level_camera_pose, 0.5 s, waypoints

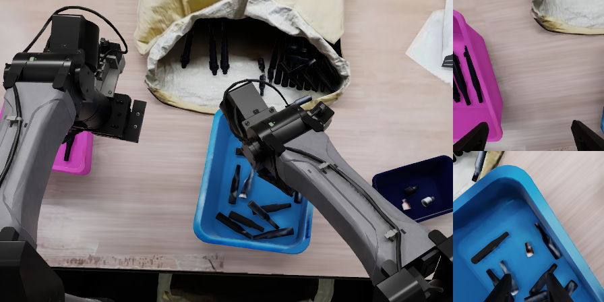R 104 710 258, 25 93 25, 71 0 -70, 38. L -199 662 317, 4 97 23, 99 0 -17, 91. Camera 812, 0 93 37, 100 0 0
R526678315525593525571500430038 L450666329504597523599500483091

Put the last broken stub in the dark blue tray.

R526695315524594525574499432034 L450665329504597523599500483092
